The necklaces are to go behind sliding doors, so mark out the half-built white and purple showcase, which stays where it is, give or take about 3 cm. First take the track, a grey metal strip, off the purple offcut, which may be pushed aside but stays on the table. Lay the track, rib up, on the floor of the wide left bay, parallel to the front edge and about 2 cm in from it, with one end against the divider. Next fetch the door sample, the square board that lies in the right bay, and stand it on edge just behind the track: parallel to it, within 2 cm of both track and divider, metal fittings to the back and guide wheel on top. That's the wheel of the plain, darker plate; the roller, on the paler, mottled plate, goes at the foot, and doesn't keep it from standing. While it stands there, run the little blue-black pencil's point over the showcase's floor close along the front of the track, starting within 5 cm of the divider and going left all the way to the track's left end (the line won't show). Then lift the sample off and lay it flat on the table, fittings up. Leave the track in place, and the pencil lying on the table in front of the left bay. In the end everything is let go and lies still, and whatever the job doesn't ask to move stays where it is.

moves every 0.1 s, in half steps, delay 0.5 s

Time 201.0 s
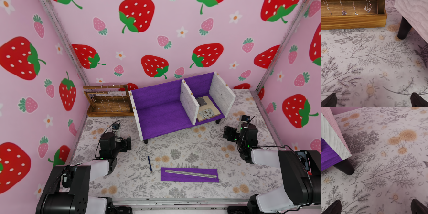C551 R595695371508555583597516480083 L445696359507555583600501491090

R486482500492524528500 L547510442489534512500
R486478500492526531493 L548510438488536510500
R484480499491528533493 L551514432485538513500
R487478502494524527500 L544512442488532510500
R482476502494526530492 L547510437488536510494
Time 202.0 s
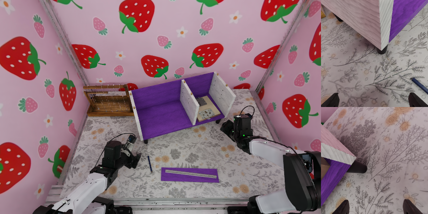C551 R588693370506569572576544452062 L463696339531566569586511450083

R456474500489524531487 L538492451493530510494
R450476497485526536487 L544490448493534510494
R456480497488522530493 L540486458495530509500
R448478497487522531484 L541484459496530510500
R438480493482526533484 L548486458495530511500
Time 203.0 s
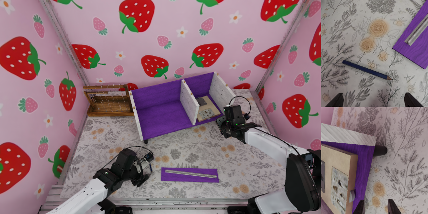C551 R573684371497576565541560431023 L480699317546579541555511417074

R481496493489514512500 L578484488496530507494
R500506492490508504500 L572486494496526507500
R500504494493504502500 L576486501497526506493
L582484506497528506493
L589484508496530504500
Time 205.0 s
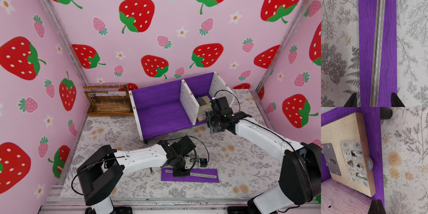C551 R559678371490581558516559421000 L529697315541591502495504400041

L510496490496506502500
L504498487496506502500
L504498490494504500500
L504496490494504500500
L505496491496504499500
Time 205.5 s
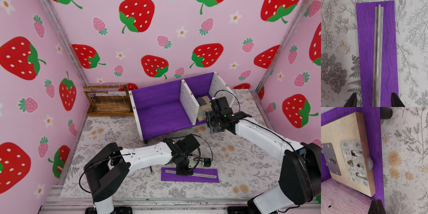C551 R558678371490581558516559421000 L533697315540592499491502400041

L504498493
L504498496
L503498497
hold
hold
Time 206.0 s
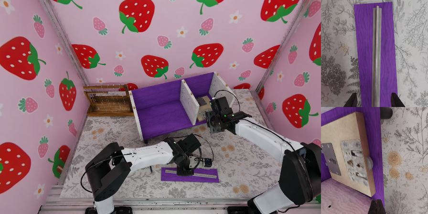C551 R558678371490581558516559421000 L532697315540592497490502401041

hold
hold
L501516501
L501532501
L504548501
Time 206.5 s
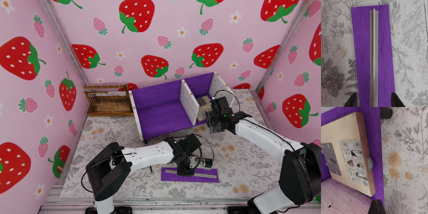C551 R558678371490581558516559421000 L533697314540591496489500401041

L503558500
L499552499
L500540500
L500526503
L500522503
L497520500501500499479
L494518497500500500479
L491516497500500500469
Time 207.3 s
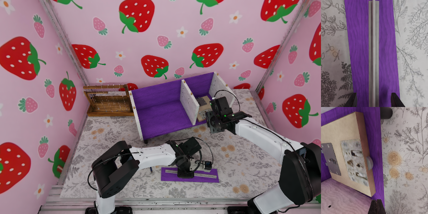C551 R558678371490581558516559421000 L534705314539592495488499401041

L491514497499500501479
L491514497500500503494
L491514497
L491514497
L491514497
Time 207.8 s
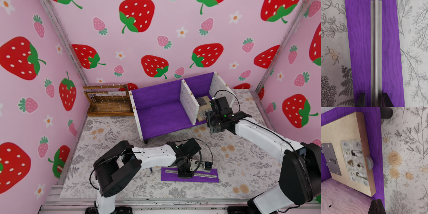C551 R558678371490581558516559421000 L535706314541591496488501401013

L491512497
L491512497
L489484500
L487456505500496503498
L472430529500490503498
L459406552500482503498
L455400573501478499498
L454406583504476496498
L455424570503478497498
L456434563501480499498
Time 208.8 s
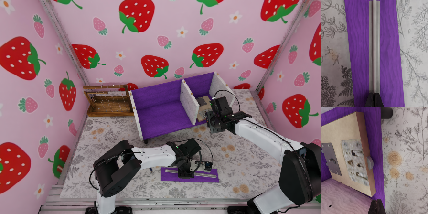C551 R558678371490581558517559421000 L533706314539592495488499401002

L458432565503480497498
L462426569504480496498
L461424570504480496498
L459424569504480496498
L459430566503480497498
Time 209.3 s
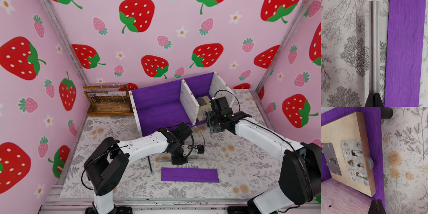C551 R558678371490581558517559421000 L525695329539592500504499400002

L456440566501480499498
L456448569501480499498
L461460562500484500498
L465478560499488501498
L472488556499494501498
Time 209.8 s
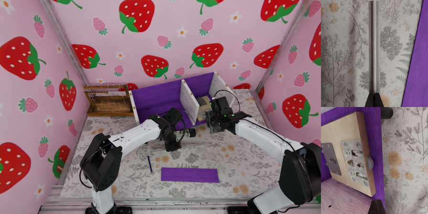C551 R558678371490581558517559421000 L517686343539592507518500402002

L479492551
L485488536
L489486529
L492484526
L492486528
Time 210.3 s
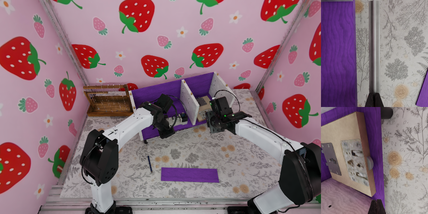C551 R558678371490581558517559421000 L510681355538591512528501404002

L491488527
L491488524
L491486521
L492484523
L492484523
